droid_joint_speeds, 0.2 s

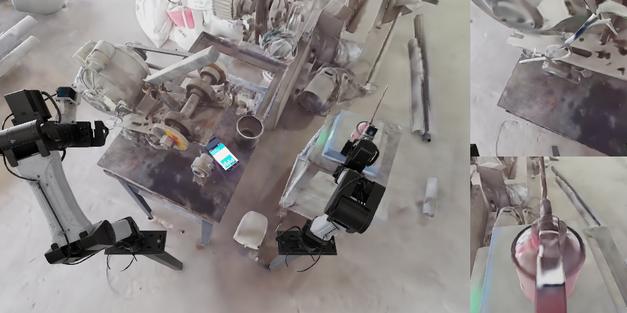R joints -32 86 31 36 0 -2, 355 -536 134, 79 -51 -34, -53 -85 3, 16. L joints 24 70 105 -88 16 19, 238 368 366, 63 -1 -78, 0 -100 1, 95. Camera -171 -41 978, 48 -1 -88, 0 -100 1

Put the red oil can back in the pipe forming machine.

[-0.01, 0.01, 0.00, 0.01, -0.02, 0.02, 1.00, 0.00, 0.00, 0.00, 0.00, 0.00, 0.00, 0.00]
